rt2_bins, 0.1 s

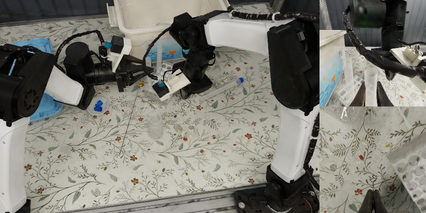R 314 -133 54, -4 17 -99, 92 38 2, 1. L 373 -34 122, 1 -100 1, -100 -1 0, 14. Camera -141 8 711, 54 -8 -84, -14 -99 0

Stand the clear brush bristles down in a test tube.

0 129 138 139 146 127 117 255 128 128 128 128 128 128 237
